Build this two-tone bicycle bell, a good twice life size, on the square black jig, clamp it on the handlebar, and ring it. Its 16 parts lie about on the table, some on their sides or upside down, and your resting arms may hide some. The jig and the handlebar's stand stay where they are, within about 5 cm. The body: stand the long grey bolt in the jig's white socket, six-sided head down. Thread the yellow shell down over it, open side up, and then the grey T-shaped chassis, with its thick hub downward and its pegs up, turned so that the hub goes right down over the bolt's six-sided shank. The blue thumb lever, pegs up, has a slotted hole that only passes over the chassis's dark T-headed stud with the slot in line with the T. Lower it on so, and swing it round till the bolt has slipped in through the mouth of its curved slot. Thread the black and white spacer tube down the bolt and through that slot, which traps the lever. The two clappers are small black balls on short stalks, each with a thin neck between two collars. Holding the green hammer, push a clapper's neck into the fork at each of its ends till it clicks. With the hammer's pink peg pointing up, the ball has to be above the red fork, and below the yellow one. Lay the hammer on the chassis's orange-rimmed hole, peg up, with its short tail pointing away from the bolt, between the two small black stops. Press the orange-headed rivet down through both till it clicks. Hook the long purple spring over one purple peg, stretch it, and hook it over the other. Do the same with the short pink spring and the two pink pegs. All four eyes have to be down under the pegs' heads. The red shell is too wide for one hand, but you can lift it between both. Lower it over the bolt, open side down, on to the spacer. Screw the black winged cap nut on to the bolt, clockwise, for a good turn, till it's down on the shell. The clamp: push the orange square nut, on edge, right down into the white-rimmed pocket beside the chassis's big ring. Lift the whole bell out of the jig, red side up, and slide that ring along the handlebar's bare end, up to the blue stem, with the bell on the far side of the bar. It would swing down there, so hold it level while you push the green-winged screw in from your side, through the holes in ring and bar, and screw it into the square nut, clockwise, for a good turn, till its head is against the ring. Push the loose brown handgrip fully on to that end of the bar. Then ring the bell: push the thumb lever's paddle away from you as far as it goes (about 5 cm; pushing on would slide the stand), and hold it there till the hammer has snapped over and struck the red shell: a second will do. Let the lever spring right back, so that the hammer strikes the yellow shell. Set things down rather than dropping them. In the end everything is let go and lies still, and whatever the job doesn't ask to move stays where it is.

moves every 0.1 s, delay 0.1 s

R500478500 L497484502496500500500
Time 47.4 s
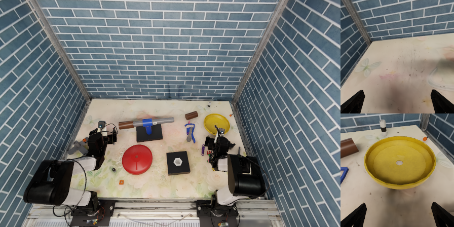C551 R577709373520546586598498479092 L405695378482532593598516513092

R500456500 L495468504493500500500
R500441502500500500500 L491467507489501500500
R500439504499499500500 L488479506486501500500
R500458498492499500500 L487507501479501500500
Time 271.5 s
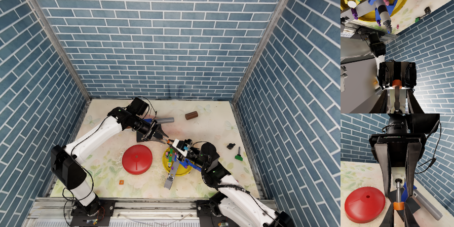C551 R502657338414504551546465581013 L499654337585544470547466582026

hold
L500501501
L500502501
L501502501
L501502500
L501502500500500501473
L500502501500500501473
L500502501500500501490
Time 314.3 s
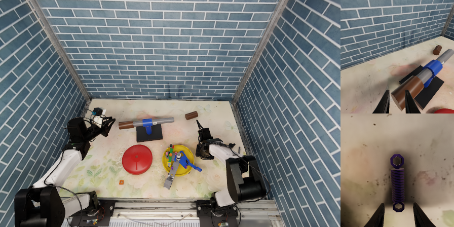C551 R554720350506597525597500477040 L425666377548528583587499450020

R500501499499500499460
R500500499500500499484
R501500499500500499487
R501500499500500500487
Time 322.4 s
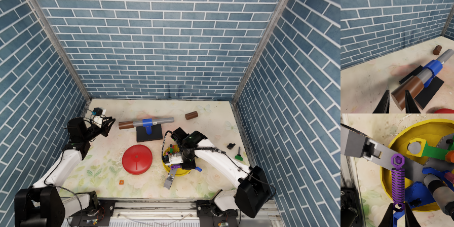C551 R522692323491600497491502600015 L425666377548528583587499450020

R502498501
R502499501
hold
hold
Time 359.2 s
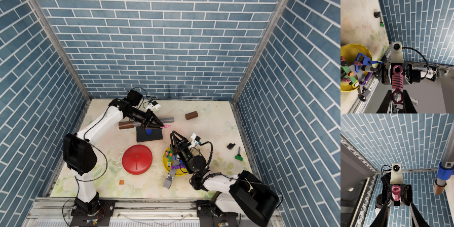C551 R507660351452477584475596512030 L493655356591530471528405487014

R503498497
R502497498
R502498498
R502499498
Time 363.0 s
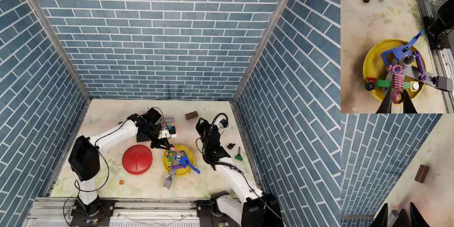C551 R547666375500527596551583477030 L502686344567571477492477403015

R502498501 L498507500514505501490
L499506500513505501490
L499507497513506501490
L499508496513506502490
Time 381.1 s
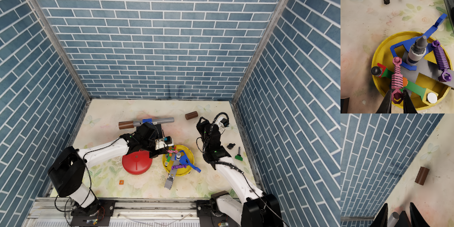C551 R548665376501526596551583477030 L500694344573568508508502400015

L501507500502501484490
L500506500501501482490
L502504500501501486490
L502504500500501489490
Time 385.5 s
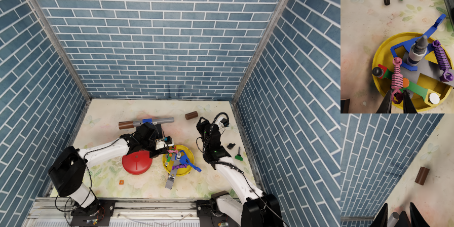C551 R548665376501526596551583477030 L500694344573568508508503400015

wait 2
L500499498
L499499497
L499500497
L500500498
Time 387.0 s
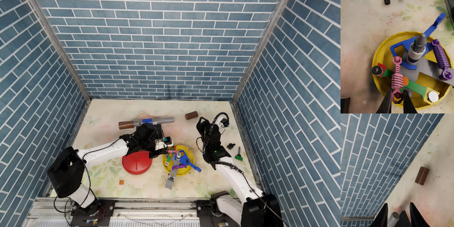C551 R548665376501526596551583477030 L500694344573568509508504400015

L501504499500500490490
L501505499499500487490
L502506499499500485490
L502504499498500488490
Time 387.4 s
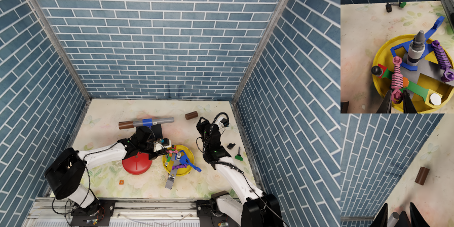C551 R548665376501526596551583477030 L499696343580559511510506401015

L503505499498500490490
L503506500498500492490
L502506499498501494490
L502506500497501496490
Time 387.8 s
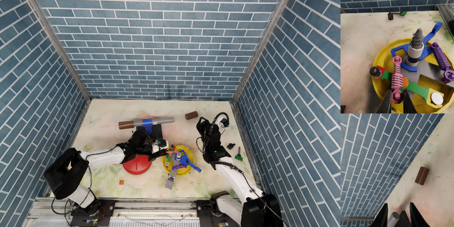C551 R548665376501526596551583477030 L499696343585551513511506401015

L502506500497501498490
L502506499497501498490
L502506500497501499490
L502506500497501499490
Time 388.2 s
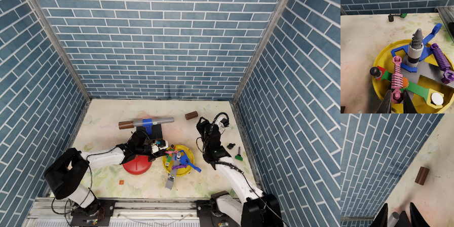C551 R548665376501526596551583477030 L499697343586550513512506401015

L502506499497501499490
L501505499
L501505499
L501505499
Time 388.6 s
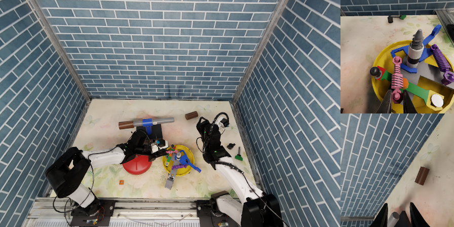C551 R548665376501526596551583477030 L499697343587548511511504401015

L501505499
L500503500
L500500500500500500490
L500500500500500500514
L500500500500500500511
L500500500500500500509
L503492504503500498500
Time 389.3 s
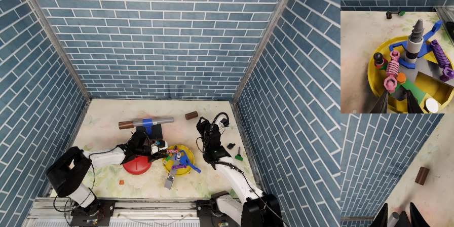C551 R548665376501526596551583477030 L498701342585553509511500401025

L506484507505500496500
L506483507506500495500
L506484507506500495500
L505485506505500496500
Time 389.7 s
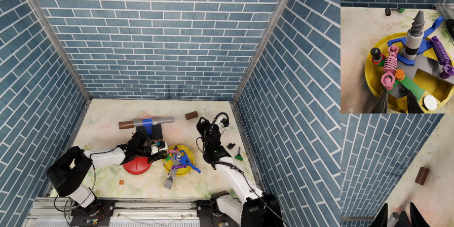C551 R548665376501526596551583477030 L498701342585552509511500401025

L504487505504500497500
L503490503503500498500
L502492502
L500495501
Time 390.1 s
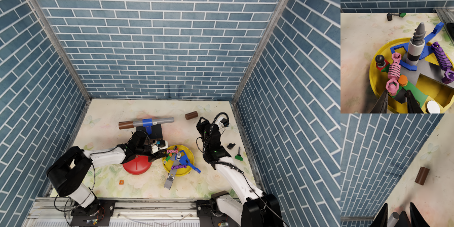C551 R548665376501526596551583477030 L499698343586549511511503401025

L500497500
hold
hold
hold
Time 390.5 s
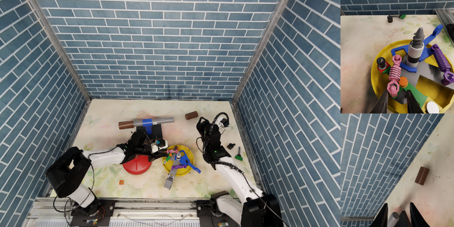C551 R548665376501526596551583477030 L499697343587549511511504401025

hold
L487494498
L475487496
L463490489499500506500
L456503478496502512500
L466519474493504514500
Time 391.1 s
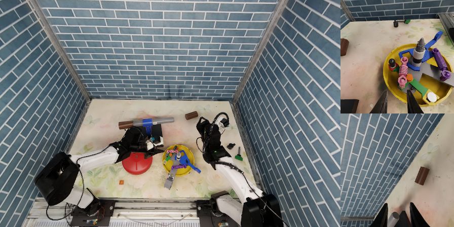C551 R548665376501526596551583477030 L493688345587547517514509401025

L465533469490504520506
L462540466489504524506
L467535471491503521500
L463531471492502522500
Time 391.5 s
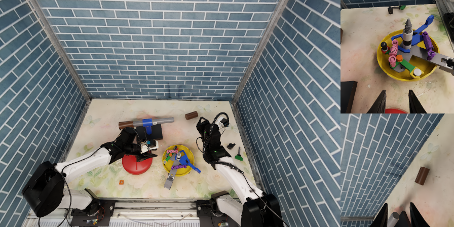C551 R548665376501526596551583477030 L483691338578561513510508401030

L460531471492501524500
L465528475493501521500
L462527474493501523508
L459528472493501525508
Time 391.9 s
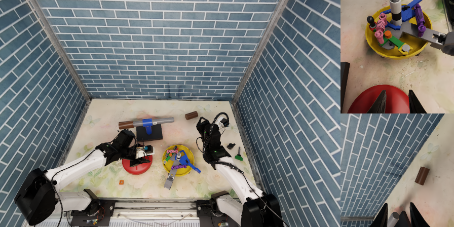C551 R548665376501526596551583477030 L475695333568573511509507401032

L465524475494501521500
L464522473494502522500
L460524471493502524500
L466522474493502521500
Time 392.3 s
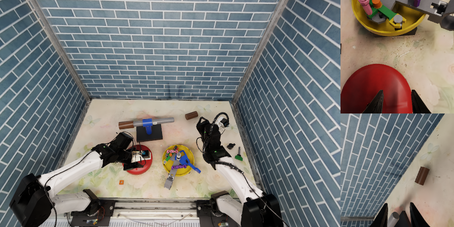C551 R548665376501526596551583477030 L465699329553584510509507401038

L463522471493502523507
L459523469493502525507
L464521472493502521500
L462522471493502522500
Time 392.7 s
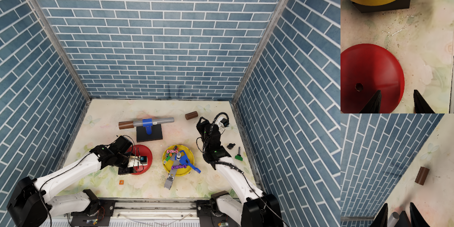C551 R548665376501526596551583477030 L457702323538592509507507400044

L461523470492502523500
L461524469491502523500
L468520474492501518500
L470518476493501516500
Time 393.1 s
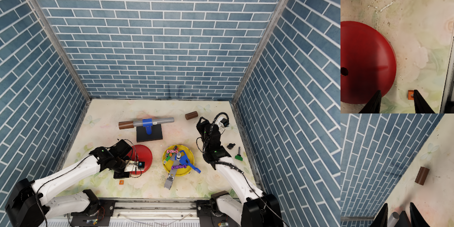C551 R548665376501526596551583477030 L450705319522597507505506400044

L473516477493501515500
L474515478493501514500
L475515479493500514500
L476514479493500513500
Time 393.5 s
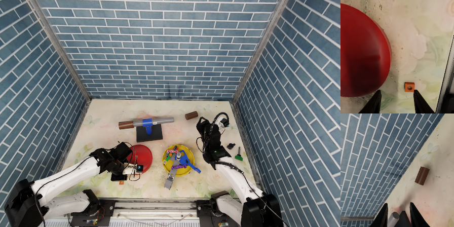C551 R548665376501526596551583477030 L446707317514599507503506400044

L478513479493500512500
L478513480493499511500
L478513480493499511500
L480512481493499511500
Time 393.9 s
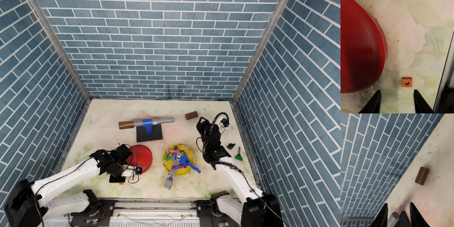C551 R548665376501526596551583477030 L443708315509599506502506400044

L483511483493499509500
L485510484493499508500
L485510485493499507500
L486510485493499507500
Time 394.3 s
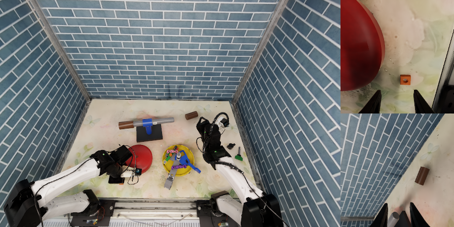C551 R548665376501526596551583477030 L442708314506600506502506400044

L486510485493499507500
L488508487494499506500
L492505491495499504500
L496503495497500503500
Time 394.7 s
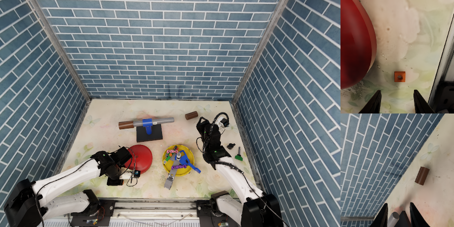C551 R548665376501526596551583477030 L439710311502600502502502400044

L498502498
hold
hold
hold
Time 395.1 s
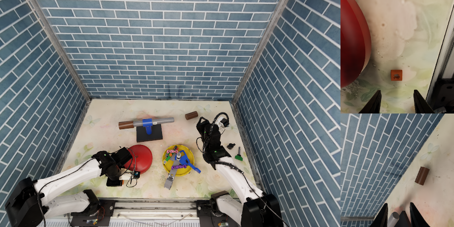C551 R548665376501526596551583477030 L438711310499600500502500400044

L500506500
L500511500
L501514501
L503512504502501500500
L505510506503501499500
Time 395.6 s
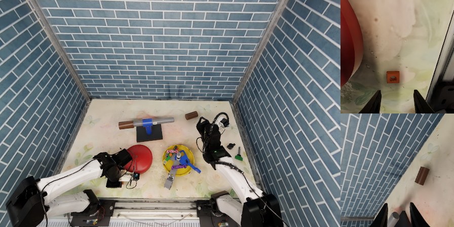C551 R548665376501526596551583477030 L436714309498600498502498400044

L505509506503501499500
L505509506
L504509505
L504506505
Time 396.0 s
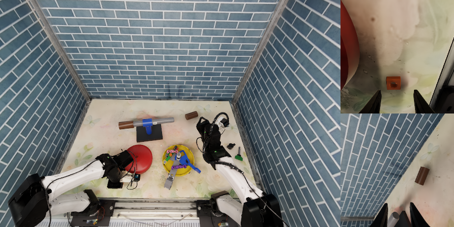C551 R548665376501526596551583477030 L437718309497600499501499400044

L504503505
L505501505
L504500504
L503500503
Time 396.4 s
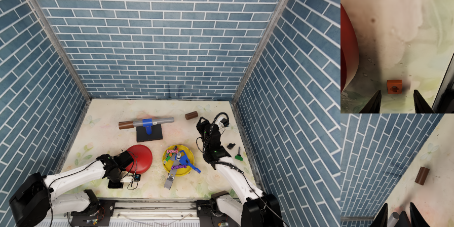C551 R548665376501526596551583477030 L437719310497600499501499400044

L503500503
L503500503
L502500502
hold
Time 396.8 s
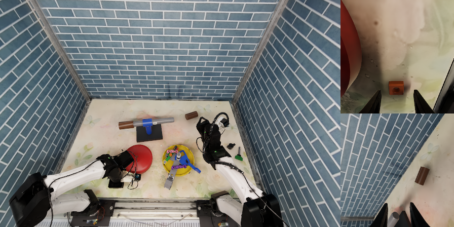C551 R548665376501526596551583477030 L438719310498600500501500400044

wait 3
L500503500
L500506500
L500506500
L499506500
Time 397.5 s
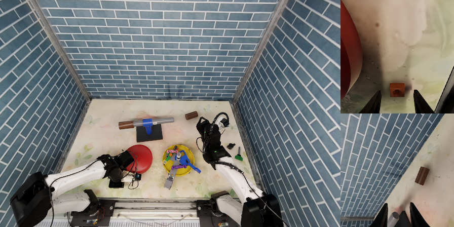C551 R548665376501526596551583477030 L438720311498600500501500400044

L500507500
L500508500
L500508500
L501506501
